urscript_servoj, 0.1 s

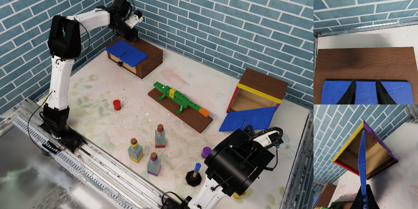R joints -14 100 17 75 -23 42, 387 -335 125, 98 16 -13, 2 -71 -71, 5. L joints 7 125 110 -39 6 11, 565 346 146, 59 -5 -81, -12 -99 -3, 34. Camera -164 -296 817, 51 35 -78, 57 -82 0
servoj([-0.2467, 1.7450, 0.3004, 1.3049, -0.4023, 0.7367]) # right
rq_move(242) # right
servoj([0.1162, 2.1844, 1.9147, -0.6732, 0.1134, 0.1937]) # left
rq_move(163) # left

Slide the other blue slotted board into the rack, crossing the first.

servoj([-0.2452, 1.7542, 0.3098, 1.3088, -0.4023, 0.7375]) # right
rq_move(255) # right
servoj([0.1162, 2.1888, 1.9166, -0.6753, 0.1148, 0.1988]) # left
rq_move(161) # left
